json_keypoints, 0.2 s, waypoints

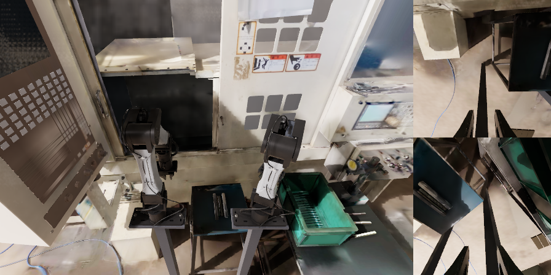R 165 -270 158, -6 2 -100, -59 -81 2, 33. L 233 199 127, 4 1 -100, 6 -100 0, 26. Camera -410 1 890, 78 1 -62, 1 -100 0
{"right": {"points": [172.0, -271.9, 277.6, 180.9, -248.1, 157.4, 149.7, -290.9, 158.3]}, "left": {"points": [227.4, 198.4, 246.7, 234.0, 176.4, 126.7, 231.1, 222.2, 127.0]}}

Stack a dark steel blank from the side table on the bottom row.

{"right": {"points": [151.6, -318.6, 314.3, 165.9, -299.2, 193.8, 130.5, -338.5, 194.9]}, "left": {"points": [227.3, 198.4, 246.7, 233.8, 176.3, 126.7, 231.0, 222.3, 126.9]}}
